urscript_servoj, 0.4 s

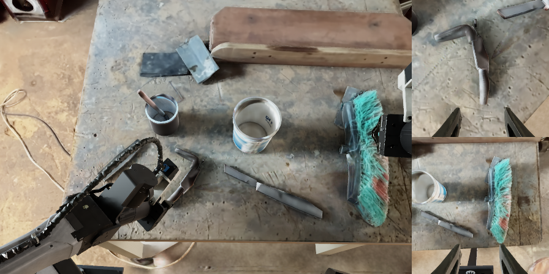R joints -13 76 97 -84 -5 -11, 269 -325 309, 45 -1 -89, -1 -100 1, 46. L joints -43 62 29 -23 0 -3, 193 95 72, 39 -38 -84, -66 -75 3, 51. Camera 5 -17 864, 40 2 -92, 5 -100 0
servoj([-0.2297, 1.3339, 1.6917, -1.4740, -0.0949, -0.1979]) # right
rq_move(129) # right
servoj([-0.7578, 1.0906, 0.5056, -0.4082, 0.0055, -0.0500]) # left
rq_move(117) # left

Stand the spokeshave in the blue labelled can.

rq_move(128) # right
servoj([-0.7722, 1.0887, 0.5300, -0.4667, -0.0103, -0.0227]) # left
rq_move(114) # left
